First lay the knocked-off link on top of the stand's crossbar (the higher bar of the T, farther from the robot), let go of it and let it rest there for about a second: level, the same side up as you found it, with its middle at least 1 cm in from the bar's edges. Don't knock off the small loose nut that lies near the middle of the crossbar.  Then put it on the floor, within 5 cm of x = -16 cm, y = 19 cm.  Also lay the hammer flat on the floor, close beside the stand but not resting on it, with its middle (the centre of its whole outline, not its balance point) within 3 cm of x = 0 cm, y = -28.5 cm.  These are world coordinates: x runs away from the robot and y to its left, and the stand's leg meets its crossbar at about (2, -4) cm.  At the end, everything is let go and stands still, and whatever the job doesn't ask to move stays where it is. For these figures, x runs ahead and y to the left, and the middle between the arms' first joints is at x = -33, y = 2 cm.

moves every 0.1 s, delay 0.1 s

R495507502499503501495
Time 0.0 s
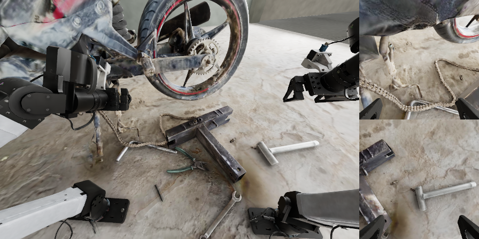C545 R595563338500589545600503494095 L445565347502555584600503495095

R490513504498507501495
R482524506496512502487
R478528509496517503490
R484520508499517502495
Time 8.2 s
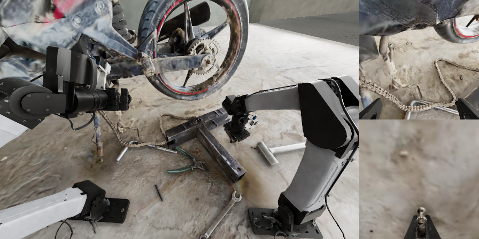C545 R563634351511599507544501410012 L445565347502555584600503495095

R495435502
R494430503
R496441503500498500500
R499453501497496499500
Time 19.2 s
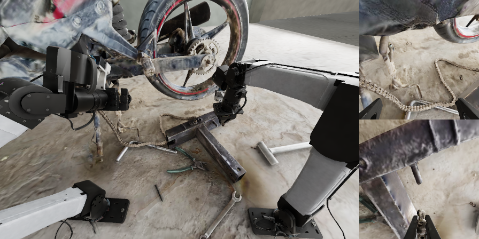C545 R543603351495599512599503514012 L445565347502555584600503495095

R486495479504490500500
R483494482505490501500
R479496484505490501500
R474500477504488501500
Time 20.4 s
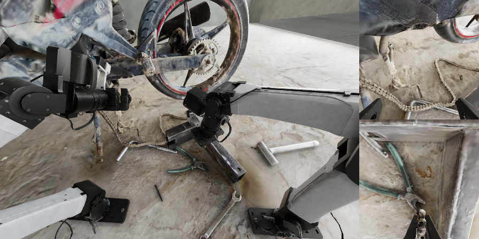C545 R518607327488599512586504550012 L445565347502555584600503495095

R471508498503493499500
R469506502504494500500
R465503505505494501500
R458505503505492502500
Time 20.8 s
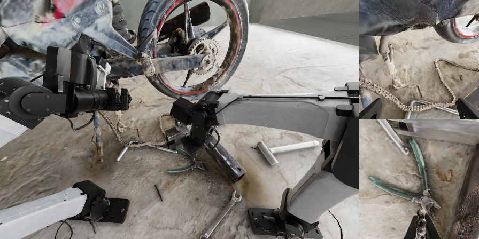C545 R509612322488599511580503559012 L445565347502555584600503495095

R465504503504493501500
R467506504504493501500
R465506505504493501500
R457509503504490501500
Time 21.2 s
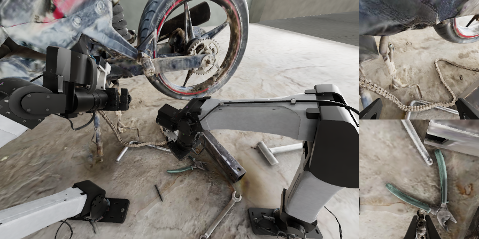C545 R498615319486598511575503566012 L445565347502555584600503495095

R466507503504491501500
R467509505504495501500
R466510506504498501500
R457513506504499501500
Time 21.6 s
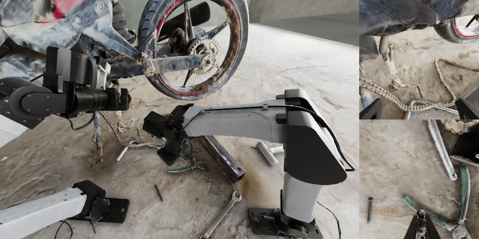C545 R488619317485598510569503572012 L445565347502555584600503495095

R466511506503500500500
R468512507503502500500
R468513509503503500500
R469513509503503500500
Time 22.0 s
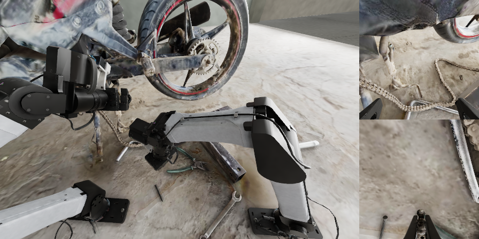C545 R476624316483598510567504574012 L445565347502555584600503495095

R474519507502502499500
R479522506502502498500
R486520508503503499500
R491519509503503499500
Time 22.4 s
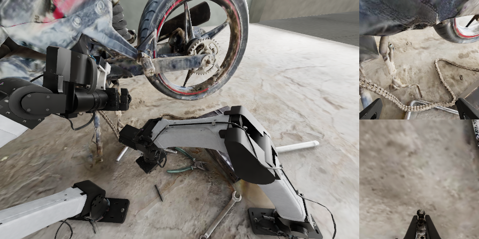C545 R468630315484598510567504574012 L445565347502555584600503495095

R496514510503502500500
R498513511503502500500
R500512510503502499519
R502510509502502498519
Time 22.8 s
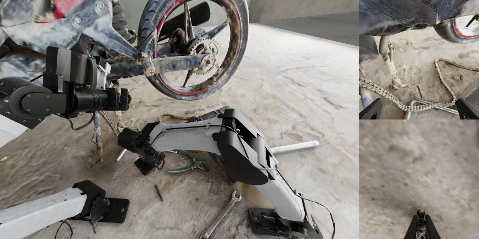C545 R466633315482598511567504574015 L445565347502555584600503495095

R502509509502502498512
R502509509502502497500
R502509509502502497500
R503508509502502497500
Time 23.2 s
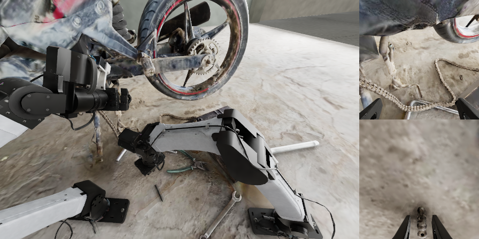C545 R466633315482598511567504574029 L445565347502555584600503495095

R506492507502502498500
R510476506502502498500
R530465508502502498500
R547453512503502499500
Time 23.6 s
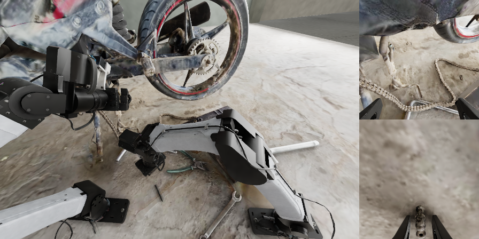C545 R467633314484598510568503574029 L445565347502555584600503495095

R554451515504501501505
R550456519504501501505
R545469520503500500500
R533483515
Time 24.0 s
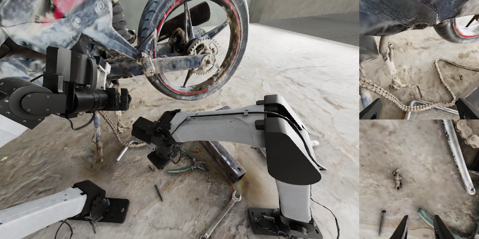C545 R482620316483598512569503572033 L445565347502555584600503495095

R534485513501504499500
R537482514501509500500
R534481514501510501500
R535477517501515502500
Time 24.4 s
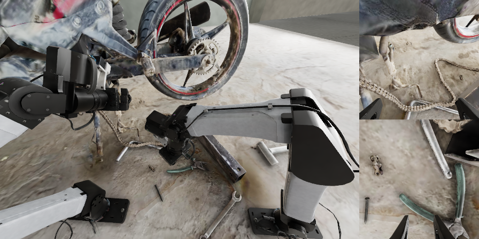C545 R492617318485598512572502570033 L445565347502555584600503495095

R538478517500519502500
R535483514500517501500
R538483515499520501505
R539483515499523501505
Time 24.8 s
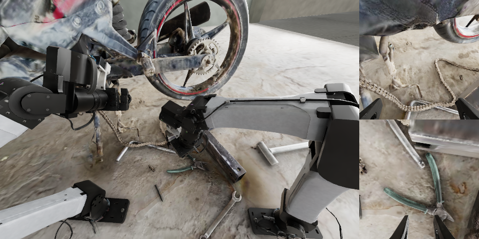C545 R502612322484598514581504558035 L445565347502555584600503495095

R532487513499519500500
R536487513500520500500
R539488514500521501500
R535490512500518500500
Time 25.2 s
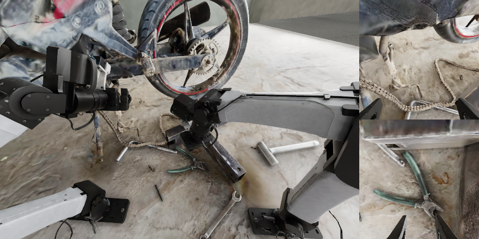C545 R510609325486598516590507542038 L445565347502555584600503495095

R538489515500520500500
R539490515500521501500
R536492512499518500500
R540492513499520500506
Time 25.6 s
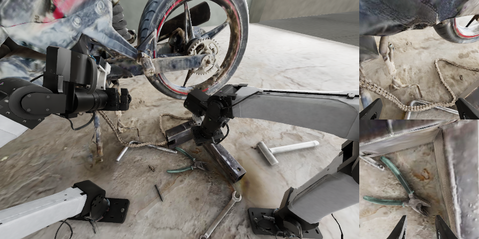C545 R521608329487598517597508524038 L445565347502555584600503495095

R541492513500520501506
R538494511499518500500
R542494512499520500500
R542494513499520501500
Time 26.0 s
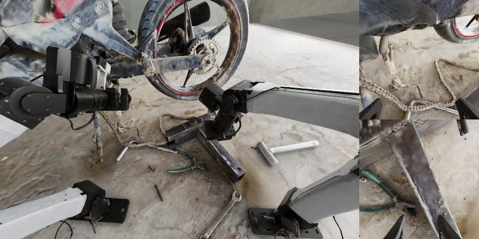C545 R531607333490598518599509505043 L445565347502555584600503495095

R538496510499518501500
R540495510500518501500
R541496510500519501500
R538496509499517500500
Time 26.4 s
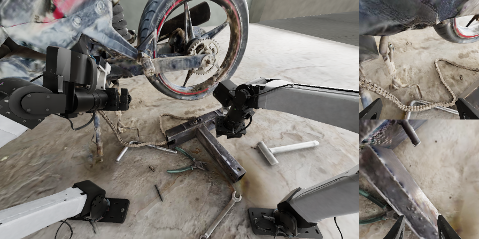C545 R543607337492598519598511486043 L445565347502555584600503495095

R542496509499519500505
R543496507499520501505
R538496505499517501500
R540496503499519501500
